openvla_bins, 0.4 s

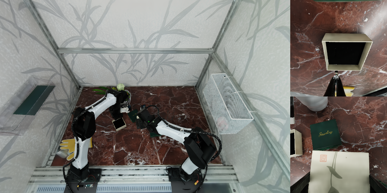R -7 172 897, -22 5 98, 96 -20 22, 87. L -216 162 928, -18 69 70, 51 68 -53, 3. Camera 905, 0 -63 -77

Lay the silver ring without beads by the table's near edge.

128 128 128 128 128 128 226 109 151 98 156 101 116 0
